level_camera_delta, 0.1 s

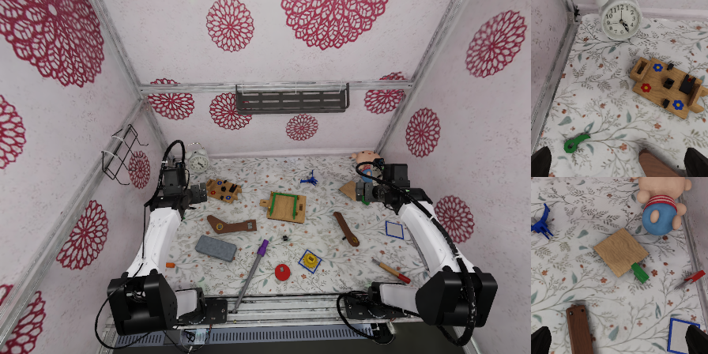R 390 671 493, 9 75 66, 100 -7 -6, 98. L -300 670 493, -17 69 70, 98 7 17, 98. Camera 891, -1 77 64, 100 1 0

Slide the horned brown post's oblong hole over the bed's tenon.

R491483455480494505496 L516488467483508496496
